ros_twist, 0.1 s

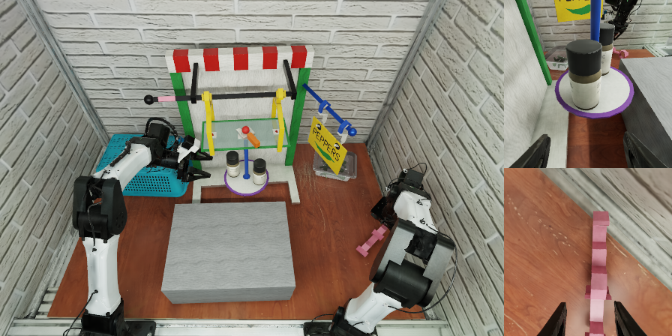R 312 -491 95, 23 -20 -95, -73 -68 -4, 44. L 459 87 191, -1 -96 -27, -100 1 -1, 67. Camera -115 -57 903, 62 0 -78, 0 -100 1

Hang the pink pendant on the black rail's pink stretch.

right_twist: {linear: {x: -0.002, y: -0.010, z: -0.014}, angular: {x: 0.00, y: 0.04, z: -0.07}}
right_gripper: {position: 0.044}
left_twist: {linear: {x: 0.000, y: 0.000, z: 0.000}, angular: {x: 0.00, y: 0.00, z: 0.00}}
left_gripper: {position: 0.068}
